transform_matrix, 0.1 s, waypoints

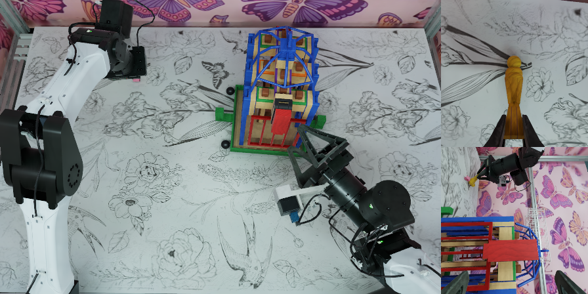R 293 -140 223, 77 64 4, -2 -3 100, 91. L 554 222 81, 43 2 -90, 8 -100 2, 18. Camera 3 2 866, 40 0 -92, 0 -100 0
right matrix: -0.638 -0.022 0.769 0.293 0.770 -0.030 0.638 -0.140 0.009 0.999 0.037 0.223; gripper: 0.091
left matrix: 0.901 0.075 0.428 0.554 0.075 -0.997 0.017 0.222 0.428 0.017 -0.904 0.081; gripper: 0.018

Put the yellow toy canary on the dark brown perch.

right matrix: -0.633 -0.035 0.773 0.307 0.774 -0.029 0.633 -0.130 0.000 0.999 0.046 0.221; gripper: 0.092
left matrix: 0.901 0.086 0.425 0.554 0.081 -0.996 0.029 0.222 0.426 0.008 -0.905 0.081; gripper: 0.000
